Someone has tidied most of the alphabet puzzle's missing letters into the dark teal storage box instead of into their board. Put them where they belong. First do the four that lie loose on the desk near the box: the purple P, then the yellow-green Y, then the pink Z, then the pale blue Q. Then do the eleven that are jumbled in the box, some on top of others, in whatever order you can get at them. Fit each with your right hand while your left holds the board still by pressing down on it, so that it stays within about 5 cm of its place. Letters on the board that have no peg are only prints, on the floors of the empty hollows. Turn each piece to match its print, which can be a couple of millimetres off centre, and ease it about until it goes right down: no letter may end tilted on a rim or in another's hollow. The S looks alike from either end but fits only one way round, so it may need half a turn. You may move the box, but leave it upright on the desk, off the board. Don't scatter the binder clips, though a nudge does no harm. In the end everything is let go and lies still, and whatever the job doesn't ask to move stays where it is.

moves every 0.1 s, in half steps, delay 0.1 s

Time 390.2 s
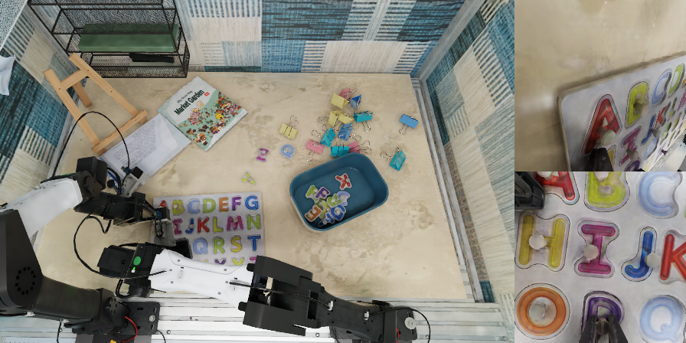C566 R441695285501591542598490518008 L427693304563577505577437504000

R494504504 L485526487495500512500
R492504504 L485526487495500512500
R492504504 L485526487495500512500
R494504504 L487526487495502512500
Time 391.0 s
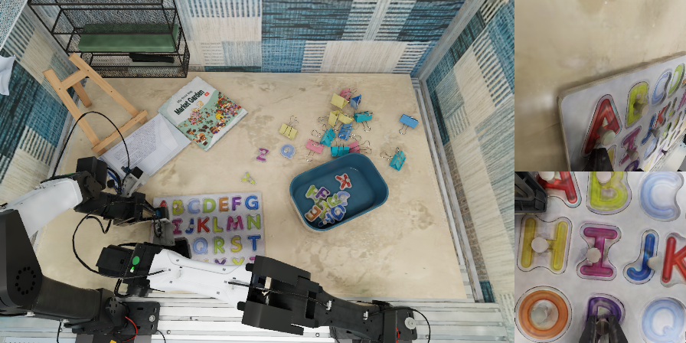C566 R441695285502591542598490518008 L427693304563577505577437504000

R498504502 L487526487495502512500
R498502502 L487526487495502512500
L487526487495502512500
L485526487495500512500
L485526487495500512500
L485526487495500512500
R500504502504500504500 L487526487495502512500
R500504502506500508500 L487526487495502512500
R500506500508500510500 L487526487495502512500
R500506500510500510500 L485526487495500512500
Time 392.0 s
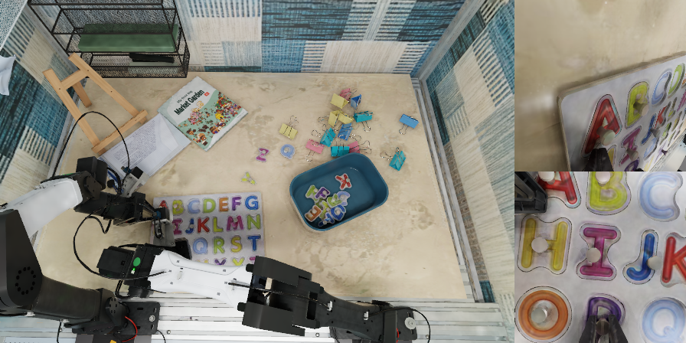C566 R441695285500590544598491517008 L427693304563577505577437504000

R500506500508500508500 L485526487495500512500
R500506500508500508500 L485526487495500512500
R502508498506500506500 L487526487495502512500
R504510496 L487526487495502512500
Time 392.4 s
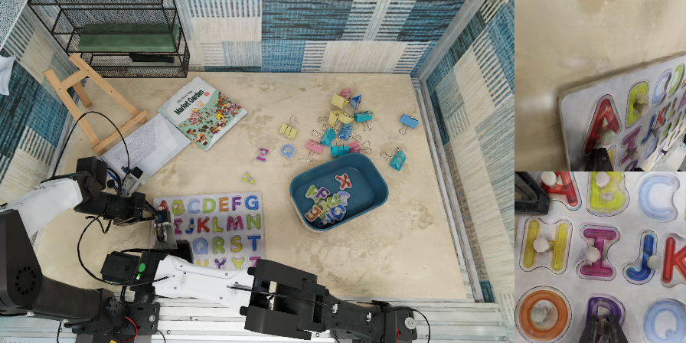C566 R441695285498587549598493517008 L427693304563577505577437504000

R502508496 L487526487495502512500
R502506496 L485526487495500512500
R502506496 L485526487495500512500
R502506496 L485526487495500512500
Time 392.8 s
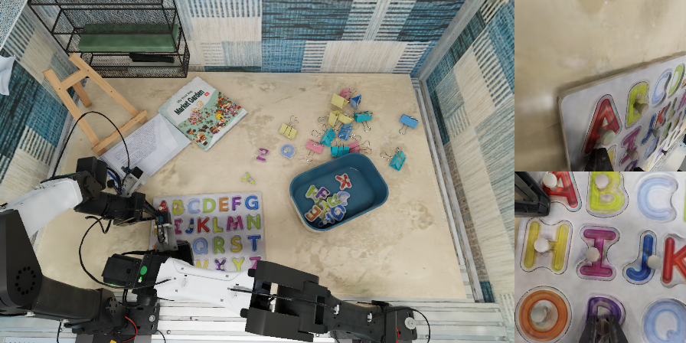C566 R441696285497586550598494516008 L427693304563577505577437504000

R502506496 L487526487495502512500
R504506496 L487526487495502512500
R502506496 L487526487495502512500
R502506498 L485526487495500512500
R502506496 L485526487495500512500
R502506496 L485526487495500512500
R502506496 L487526487495502512500
R502506496 L487526487495502512500
R502506498 L487526487495502512500
R502506496 L485526487495500512500
R502506496 L485526487495500512500
R502502498500500500521 L485526487495500512500
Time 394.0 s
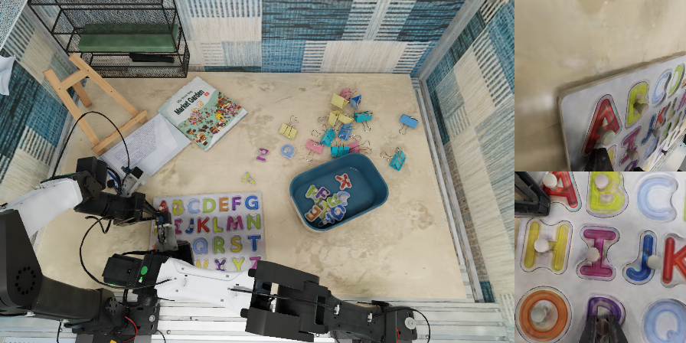C566 R441696285496586550599495516008 L427693304563577505577437504000

R500496500500500500521 L487526487495502512500
R502494498500500498514 L487526487495502512500
R508492494 L487526487495500512500
R508480492 L485526487495500512500
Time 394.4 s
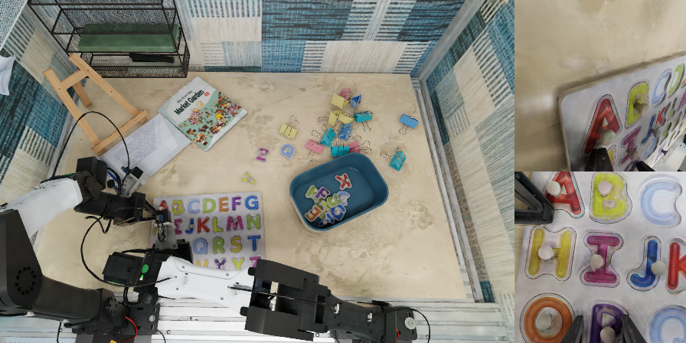C566 R440696286495586551599497515028 L427693304563577505577437504000

R508470492 L485526487495500512500
R508450492 L485526487495500512500
R512434491500498494500 L487526487495502512500
R514444489500498494500 L487526487495502512500
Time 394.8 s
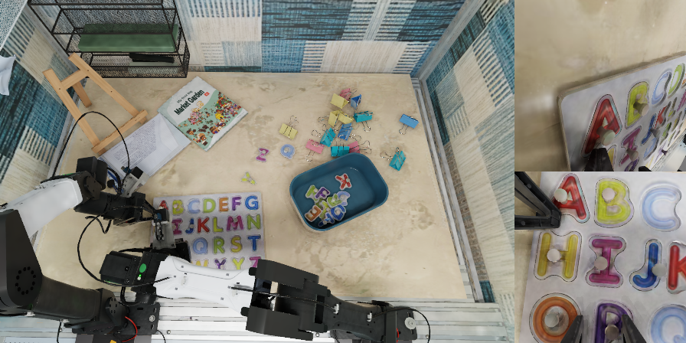C566 R439693287494586551599498515028 L427693304563577505577437504000

R518458489500498494500 L487526487495500512500
R520468489498498492500 L485526487495500512500
R516468489500498494500 L485526487495500512500
R514466489 L485526487495500512500
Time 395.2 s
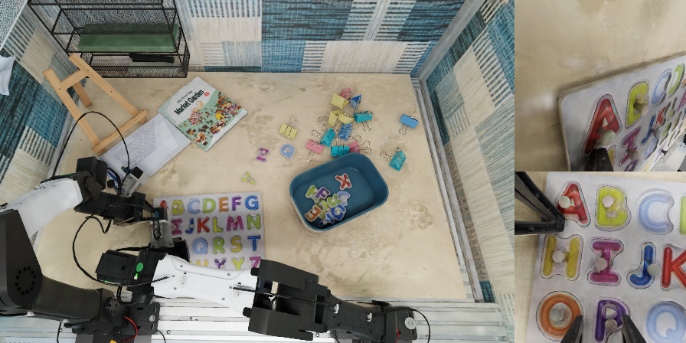C566 R439691287495586551599497515028 L427693304563577505577437504000

R512468489 L487526487495502512500
R510468492 L487526487495502512500
R506470496 L487526487495502512500
R502470498 L485526487495500512500
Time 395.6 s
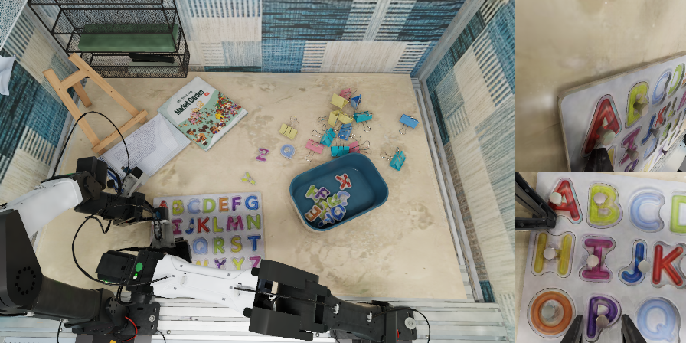C566 R441691286498586550599493515028 L427693304563577505577437504000

R498476500 L485526487495500512500
R496486500 L485526487495500512500
R498498498 L487526487495502512500
R498506498 L487526487495502512500
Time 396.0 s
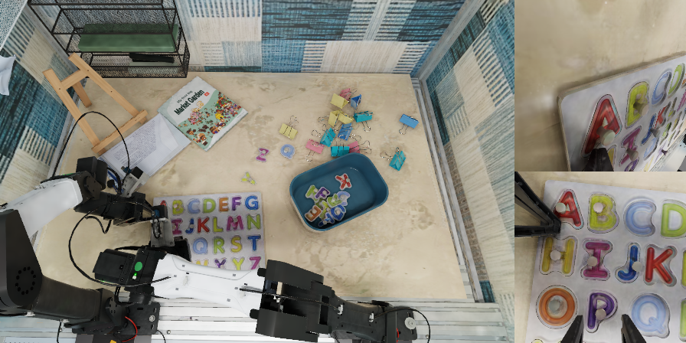C566 R441687286497586551599495515028 L427693304563577505577437504000

R500506498 L487526487495500512500
R500506498 L485526487495500512500
R500506498 L485526487495500512500
R500506498 L485526487495500512500
R500506498 L487526487495502512500
R500506500 L487526487495502512500
R500506500 L487526487495500512500
R500506500 L485526487495500512500
R508490510500490500500 L485526487495500512500
R517474517498480498500 L485526487495500512500
R536470534498466498500 L487526487495502512500
R538460548498454504500 L487526487495502512500
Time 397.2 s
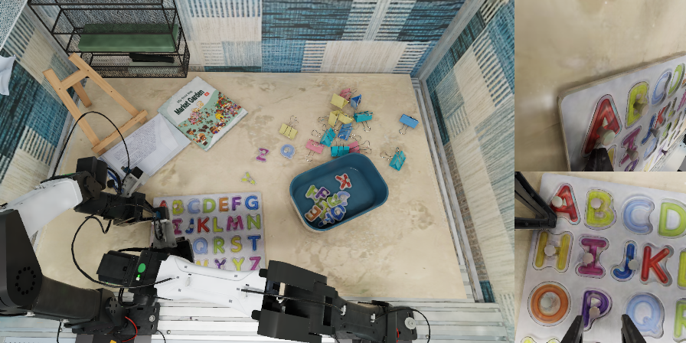C566 R443687286496586551598492520028 L427693304563577505577437504000

R543468560496446506500 L487526487495500512500
R535476560496440508500 L485526487495500512500
R525486555496434508500 L485526487495500512500
R520492549496430508500 L485526487495500512500
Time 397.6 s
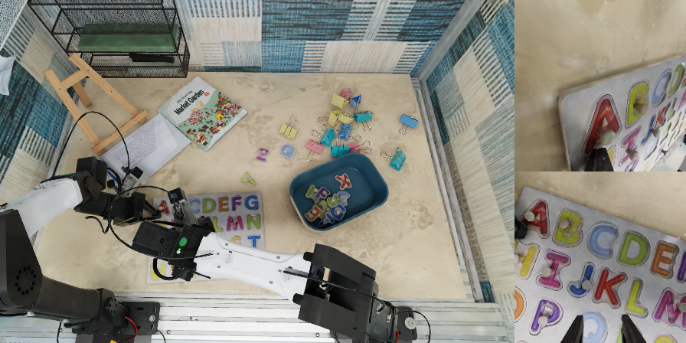C566 R455683296488587548592491539028 L427693304563577506577437504000

R520490547496428508500 L487526487495502512500
R520488547496428510500 L487526487495502512500
R522486547498428510500 L487526487495502512500
R522486545498428510500 L485526487495500512500
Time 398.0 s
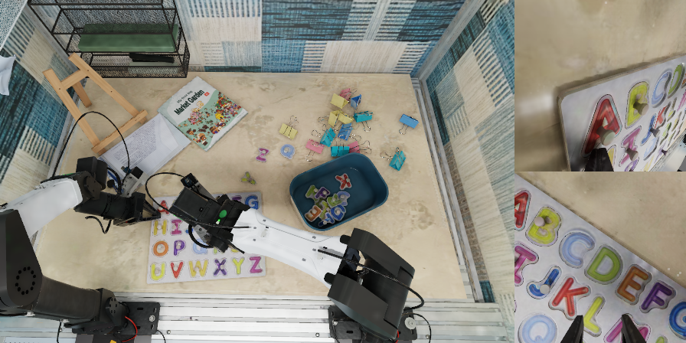C566 R463684305476588541578492563028 L427693304563577506577437504000

R524488543498426510500 L485526487495500512500
R526488541498426510500 L485526487495500512500
R528488539498424510500 L487526487495502512500
R530488535498424510500 L487526487495502512500
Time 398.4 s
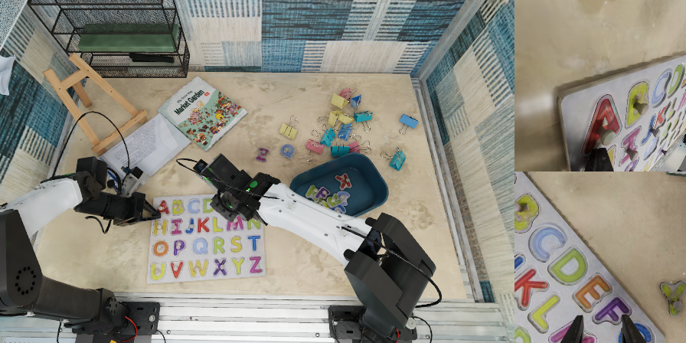C566 R471683315466589532558493581028 L427693304563577506577437504000

R530486533496424510500 L485526487495500512500
R528486535496424510500 L485526487495500512500
R511494518494440510500 L485526487495500512500
R512510507490444506500 L487526487495502512500
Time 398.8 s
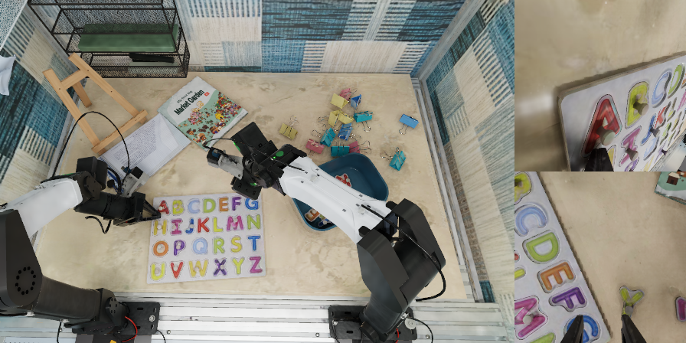C566 R479680325457587523534492594028 L427693304563577506577437504000

R514516499488448505500 L487526487495502512500
R514510505488450507500 L487526487495502512500
R510508502490462508500 L485526487495500512500
R510510500490466508500 L485526487495500512500
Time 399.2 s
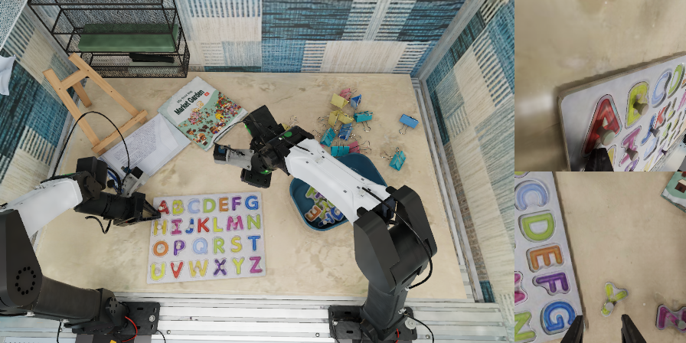C566 R483681328455588513514492599028 L427693304563577506577437504000

R504510494488468509500 L485526487495500512500
R502510498488472509500 L487526487495502512500
R504510500488476509500 L487526487495502512500
R506510498488478509500 L485526487495500512500
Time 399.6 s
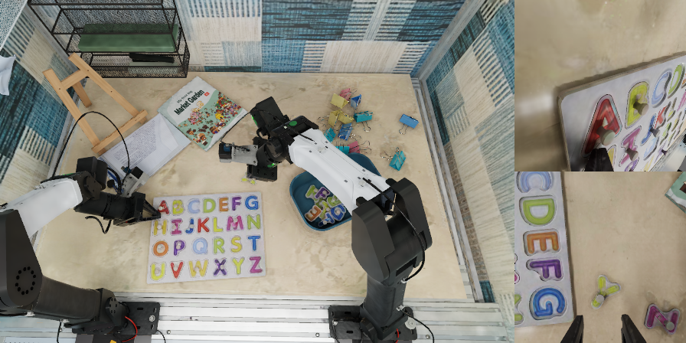C566 R485681330454589508503492600028 L427693304563577506577437504000

R504510498488478511500 L485526487495500512500
R502510498488478511500 L485526487495500512500
R498510496488482511500 L487526487495502512500
R494510492488486511500 L487526487495502512500
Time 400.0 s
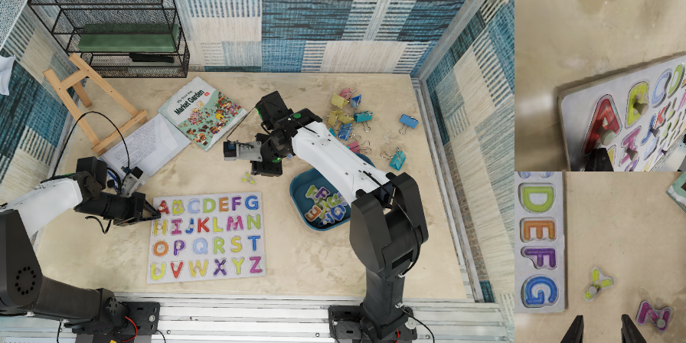C566 R488681332454589505496492600028 L427693304563577506577437504000

R491508486488490511500 L487526487495502512500
R489508486488492511500 L485526487495500512500
R489508488488492511500 L485526487495500512500
R489508488488494511500 L485526487495500512500
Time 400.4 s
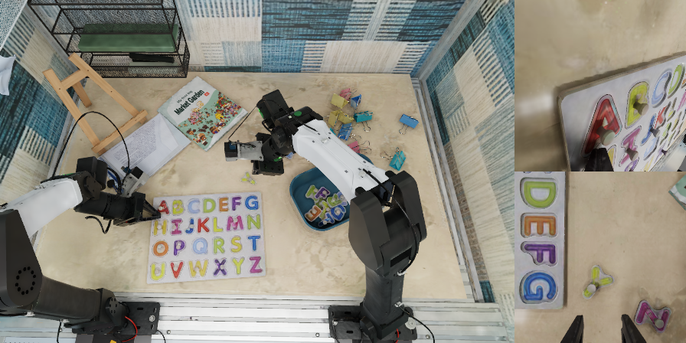C566 R488681332454589504493492599028 L427693304563577506577437504000

R490506490488496509500 L487526487495502512500
R492502492492496508500 L487526487495502512500
R494498496496498506500 L485526487495500512500
R496496498 L485526487495500512500
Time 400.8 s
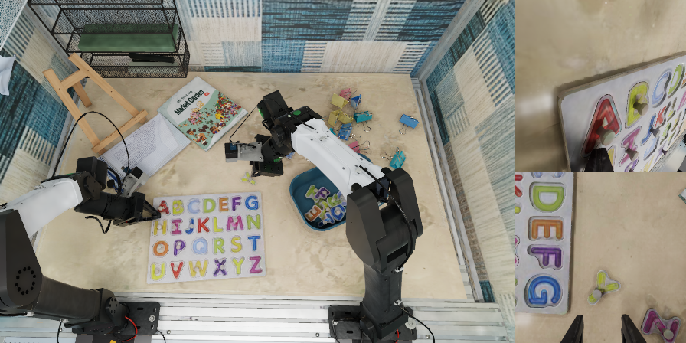C566 R487683331451587499491496600028 L427693304563577506577437504000

L485526487495500512500
L487526487495502512500
L487526487495502512500
L487526487495502512500
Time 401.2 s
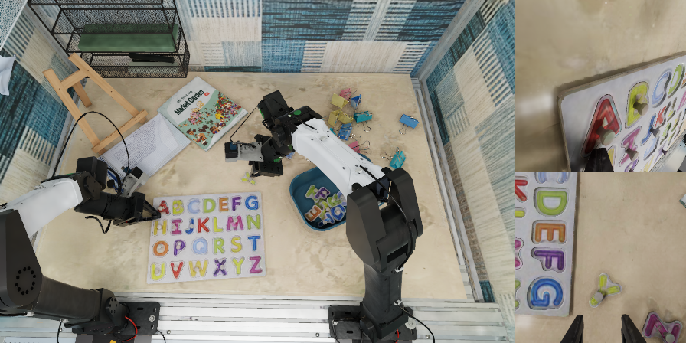C566 R487682331450586498490497599028 L427693304563577506577437504000

R500522498502500500500 L485526487495500512500
R498540496502498502500 L485526487495500512500
R496554492 L485526487495500512500
R494552494504496504500 L487526487495502512500
R492540498504496504500 L487526487495502512500
R490534500 L485526487495500512500
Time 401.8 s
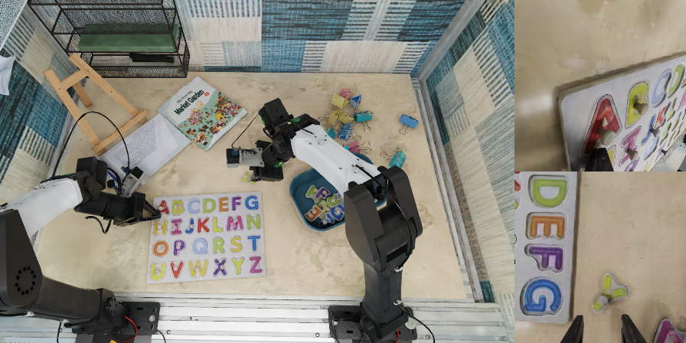C566 R487688330449586497490497599028 L427693304563577506577437504000

R490532500 L485526487495500512500
R492532498 L485526487495500512500
R494534494 L487526487495502512500
R496530494 L487526487495502512500
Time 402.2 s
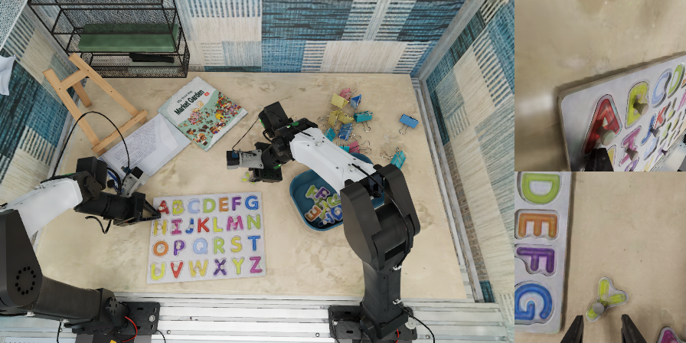C566 R486691331448586499490495599028 L427693304563577506577437504000

R496530494 L487526487495500512500
R496530494 L485526487495500512500
R496528492 L485526487495500512500
R498524492 L485526487495500512500
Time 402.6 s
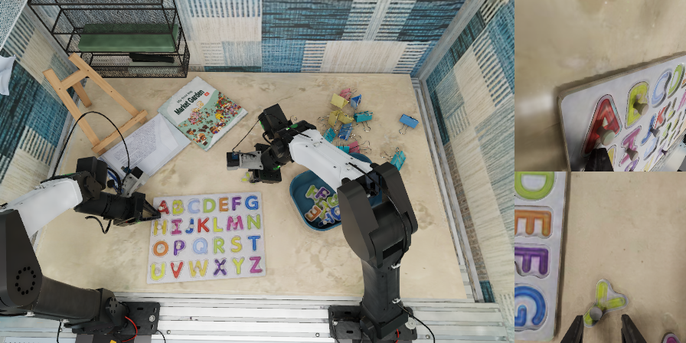C566 R486694331448585499490495599028 L427693304563577506577437504000

R498518492 L487526487495502512500
R498516492 L487526487495502512500
R498514492 L487526487495500512500
R498516492 L485526487495500512500
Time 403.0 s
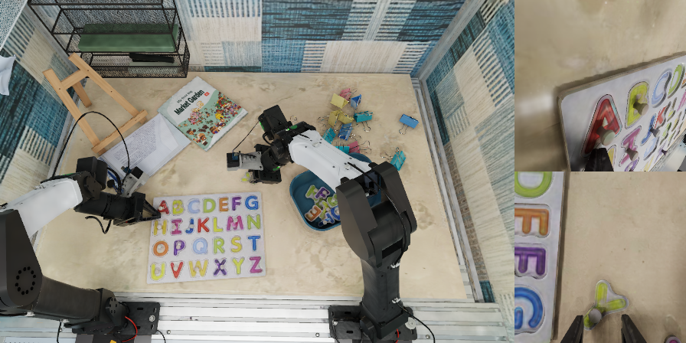C566 R486694331448585499490494599028 L427693304563577506577437504000

R498514492 L485526487495500512500
R498510492 L485526487495500512500
R498504494 L487526487495502512500
L487526487495502512500
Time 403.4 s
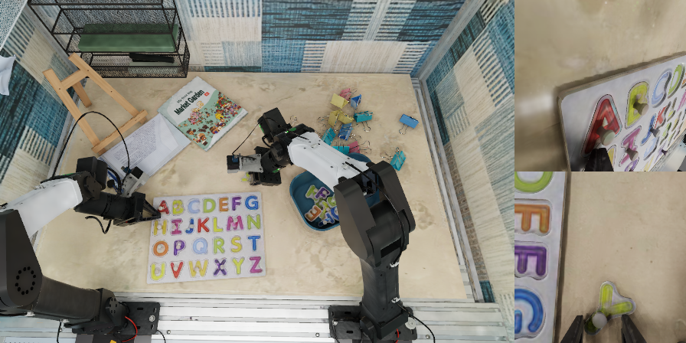C566 R486697330448586498489496599028 L427693304563577506577437504000

L485526487495500512500
L485526487495500512500
L485526487495500512500
L487526487495502512500
R500498500500500500494 L487526487495502512500
R500498502500500500494 L487526487495500512500
R500496502500500500488 L485526487495500512500
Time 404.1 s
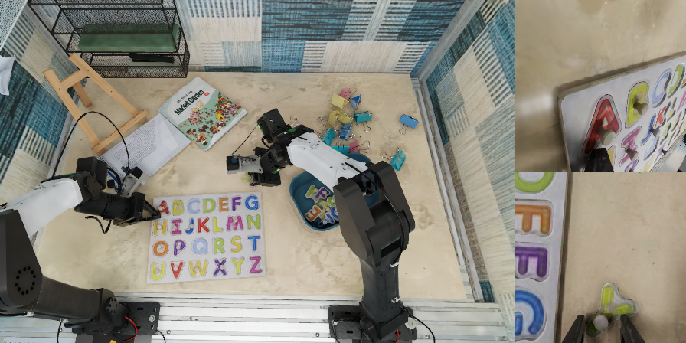C566 R486697330448586498489496599025 L427693304563577506577437504000

R500498502500500500488 L485526487495500512500
R500496502500500500490 L485526487495500512500
R498496502502500500493 L487526487495502512500
R498496502502500500494 L487526487493502512500
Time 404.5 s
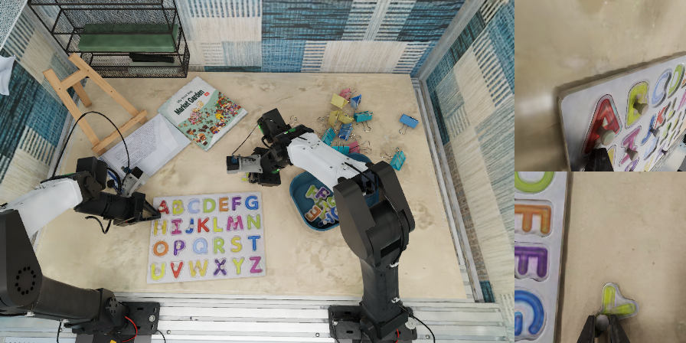C566 R486697330448586498489496599009 L427693304563577506577437504000

R500496502502500500495 L487526487495502512500
R500498502502500500495 L485526487495500512500
R500498502502500500495 L485526487495500512500
R500488502500500500504 L485526487495500512500
R502478502 L487526487495502512500
R506458504 L487526487495502512500
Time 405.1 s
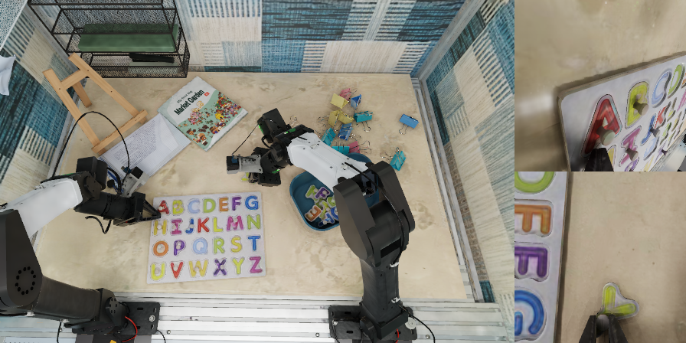C566 R486696330448586498489496599008 L427693304563577506577437504000

R510440504 L487526487495502512500
R510448502 L485526487495500512500
R508456500 L485526487493500512500
R506466498 L485526487495500512500
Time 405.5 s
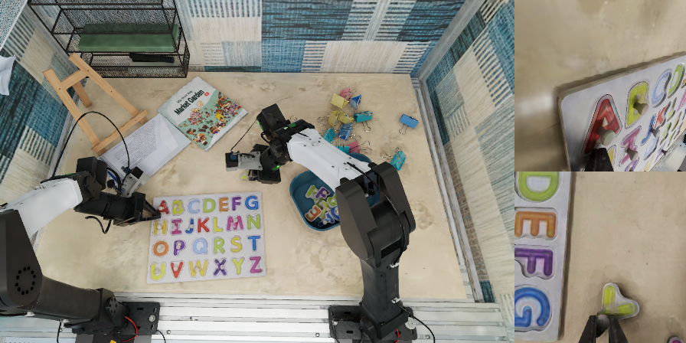C566 R486693330449586497489497599008 L427693304563577506577437504000

R504470500 L487526487495502512500
R502470504 L485526487495502512500
R502470504506500504500 L485526487495500512500
R502472506506500504500 L485526487495500512500
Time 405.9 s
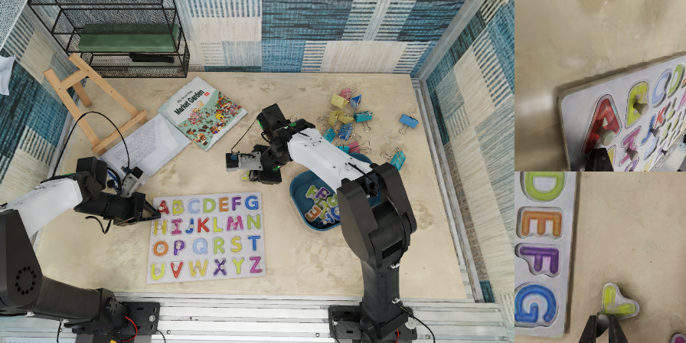C566 R486692329449586496489498599008 L427693304563577506577437504000

R500480504 L487526487495502512500
R502494502 L487526487493502512500
R502504500 L487526487495502512500
R502506500 L485526487495500512500
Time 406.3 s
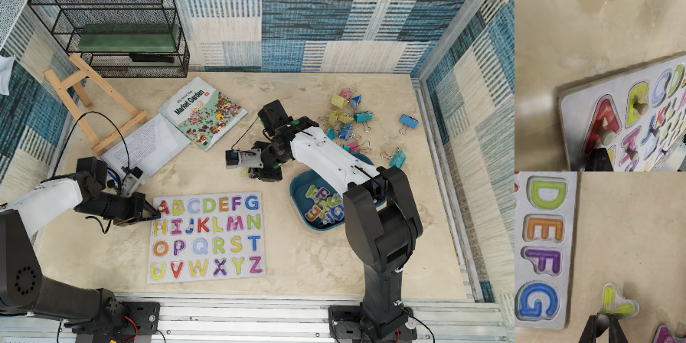C566 R486688330448585499488494599008 L427693304563577506577437504000

R502506500 L485526487495500512500
R500506498 L485526487495500512500
R500506498 L487526487495500512500
R500506498 L487526487495502512500
R500506498 L487526487495502512500
R500506498 L485526487493500512500
R500506498 L485526487495500512500
R497490484498510498500 L485526487495500512500
R497474470498518496500 L485526487495500512500
R493468444500530494500 L487526487495502512500
R489458432504538494500 L487526487495502512500
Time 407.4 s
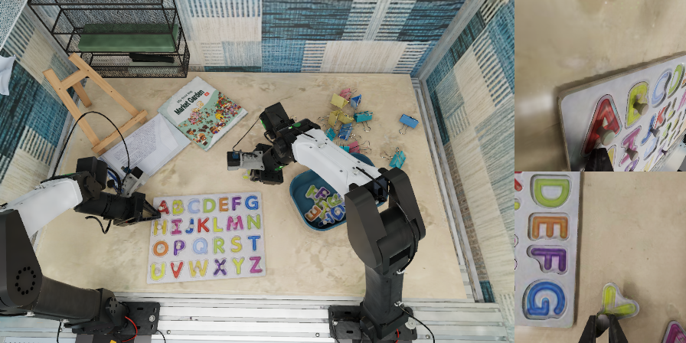C566 R487688327449586498493498600008 L427693304563577506577437504000

R487464445508536494500 L487526487495500512500
R488476451508540494500 L485526487495500512500
R490490452506546494500 L485526487493500512500
R496498456506542492500 L485526487495500512500
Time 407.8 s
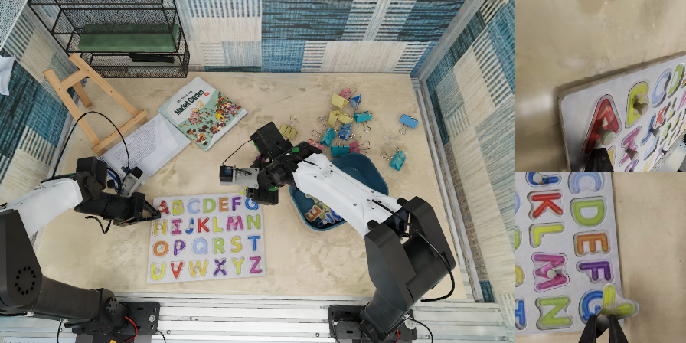C566 R485683313451587504506499600008 L427693304563577506577437504000

R490494452506544494500 L487526487495502512500
R488488454508546496500 L487526487495502512500
R492492460508544496500 L487526487495500512500
R492490456508546496500 L485526487495500512500
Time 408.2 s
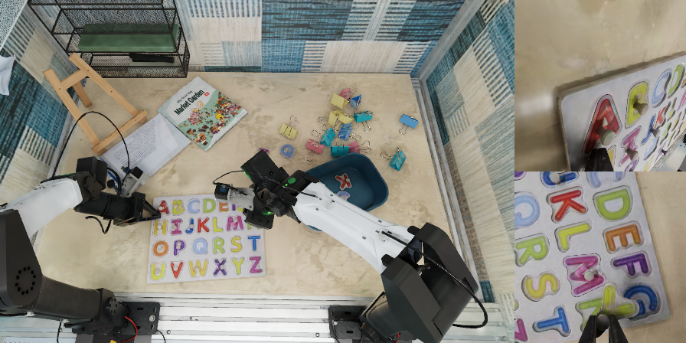C566 R484684301457590510521500598008 L427693304563577506577437504000

R492492454508550496500 L485526487495500512500
R494494460508544496500 L485526487493500512500
R494494456508546498500 L487526487495502512500
R494494454508552498500 L487526487495500512500
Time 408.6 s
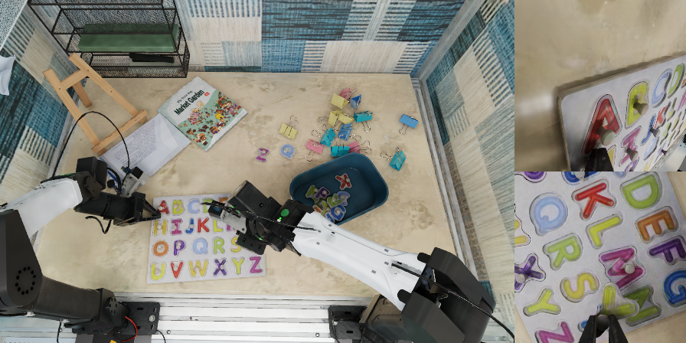C566 R482684290462591515535499594008 L427693304563577506577437504000

R498494462508548498500 L485526487495500512500
R494496456508548498500 L485526487495500512500
R500500460508550498500 L485526487495500512500
R506506460506548496500 L487526487495502512500
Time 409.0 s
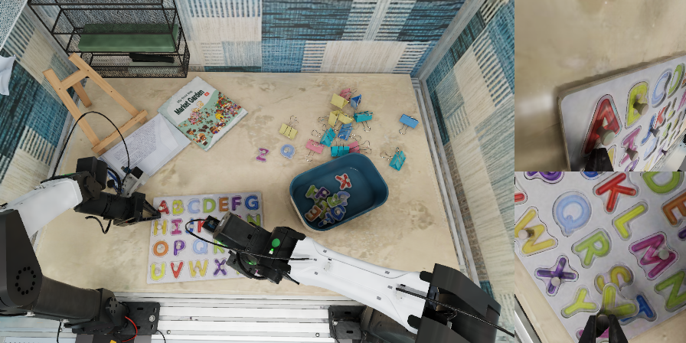C566 R479684280466592521550499587008 L427693304563577506577437504000

R509514470506542498500 L487526487495502512500
R509518488508538498500 L487526487493500512500
R508522498510532498500 L485526487493500512500
R504522502510528500500 L485526487495500512500
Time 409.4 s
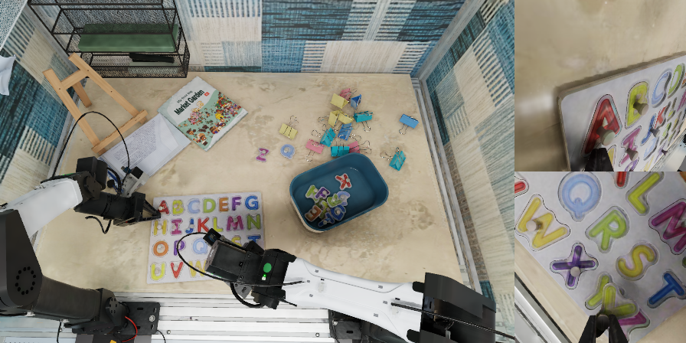C566 R480686272472593524562498579008 L427693304563577506577437504000

R502524504510522500500 L485526487495500512500
R500524506510520500500 L485526487493500512500
R498520506510518500500 L487526487495502512500
R496520510510514500500 L487526487495502512500
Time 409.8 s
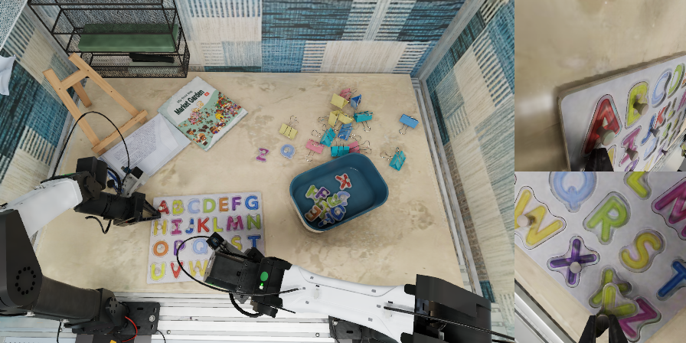C566 R480689270475593525568498574008 L427693304563577506577437504000

R499522514510510500500 L485526487495500512500
R501520516512508499500 L485526487493500512500
R501514516512508499500 L485526487495500512500
R499508516512508501500 L487526487495502512500
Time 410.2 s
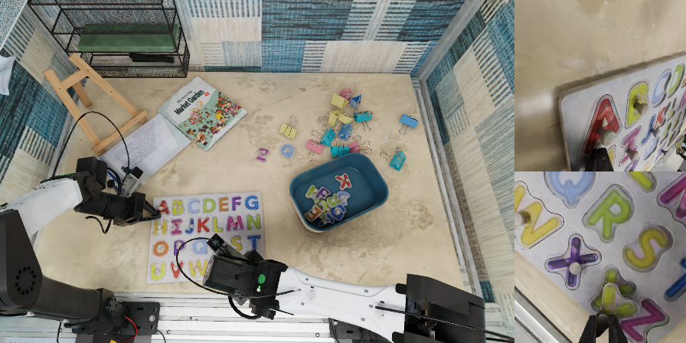C566 R480691269476594526569498572008 L427693304563577506577437504000

R497506516512508501500 L487526487495502512500
R499506516512506499500 L487526487495500512500
R501506514512506499500 L485526487493500512500
R501506512510506500500 L485526487493500512500
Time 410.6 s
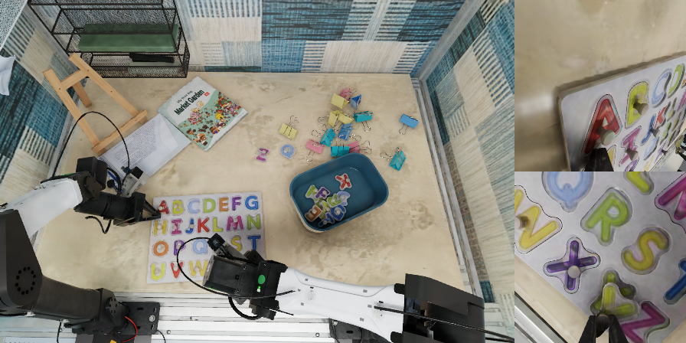C566 R480691270475593528570497571008 L427693304563577506577437504000

R500504510506504500500 L485526487495500512500
R500500508 L485526487495500512500
L487526487495502512500
L487526487493502512500
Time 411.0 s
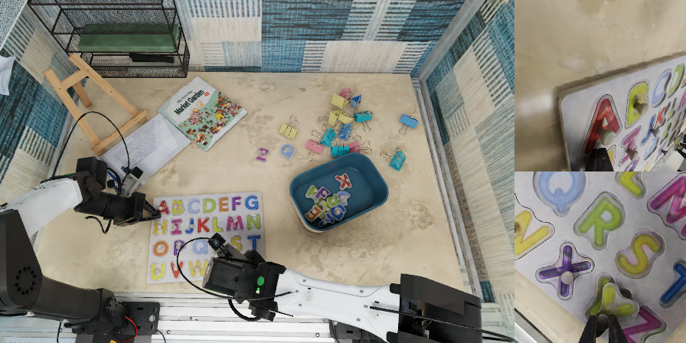C566 R480692271476592531571495570008 L427693304563577506577437504000

L487526487495500512500
L485526487495500512500
L485526487493500512500
R500504496 L485526487493500512500
R498508494500498504500 L485526487495500512500
R498508494 L485526487493500512500
R498506496 L487526487495502512500
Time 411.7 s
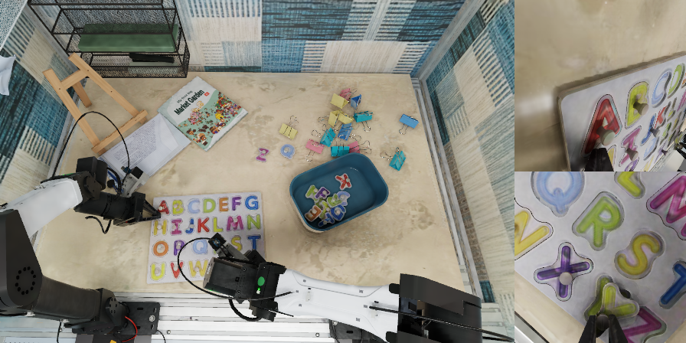C566 R480693271476592531571495570008 L427693304563577506577437504000

R492498498 L487526487495502512500
R492496498 L485526487493500512500
R494496496 L485526487495500512500
R496496496 L485526487495500512500
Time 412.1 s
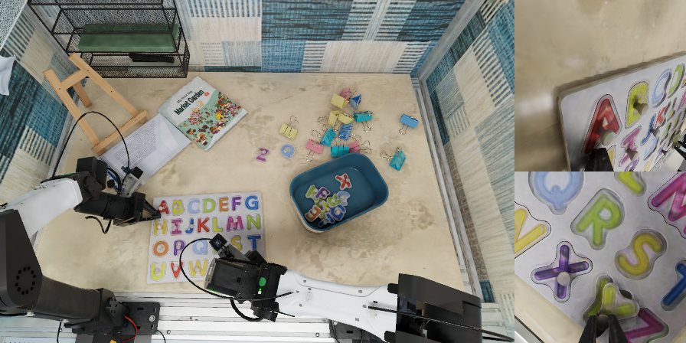C566 R480694271475592532571495570008 L427693304563577506577437504000

R498498496 L487526487495502512500
L487526487493502512500
L487526487493500512500
L485526487495500512500
L485526487495500512500
L485526487495500512500
L487526487495500512500
R498502498 L487526487493502512500
R498506496 L487526487493500512500
R498510496 L485526487495500512500
